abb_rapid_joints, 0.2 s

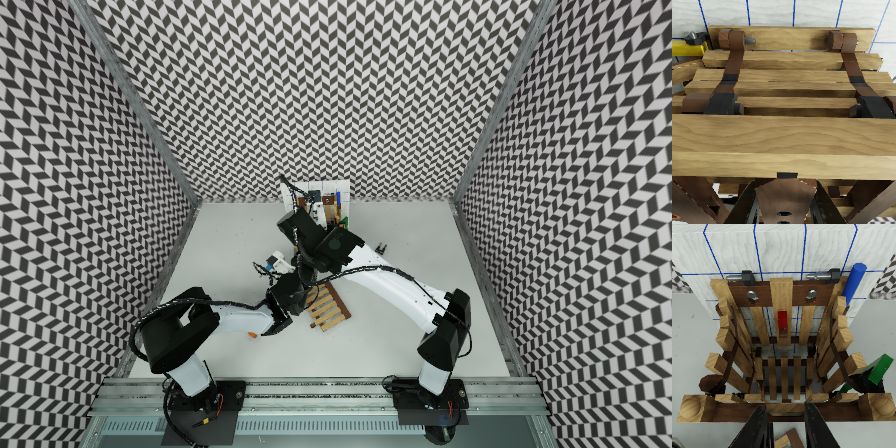R joints 54 101 105 -50 41 33, 353 -4 309, 84 4 -55, 6 -100 1, 22. L joints -53 99 41 62 -42 -88, 356 22 207, 98 -19 1, -1 2 100, 28. Camera -113 -59 887, 63 1 -77, 0 -100 -1
T_ROB_R: MoveAbsJ [54.1,100.7,104.9,-49.7,40.7,33.0], vmax, fine, tool0;
T_ROB_R: g_MoveTo 22.0;
T_ROB_L: MoveAbsJ [-52.7,99.3,40.6,61.9,-41.9,-88.5], vmax, fine, tool0;
T_ROB_L: g_MoveTo 28.4;

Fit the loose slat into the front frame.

T_ROB_R: MoveAbsJ [54.1,100.4,101.9,-47.7,40.7,33.9], vmax, fine, tool0;
T_ROB_R: g_MoveTo 19.4;
T_ROB_L: g_MoveTo 25.8;
